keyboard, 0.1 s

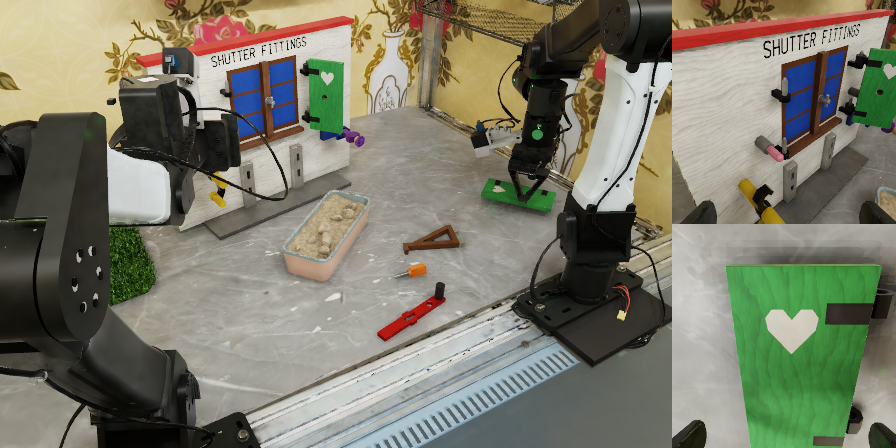R 355 495 856, 2 100 0, 45 -1 89, 87. L -181 302 685, 6 12 99, 100 -1 -6, 75. Camera 545, 0 56 83, 100 0 0

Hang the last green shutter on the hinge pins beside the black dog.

R> f3 L> x1
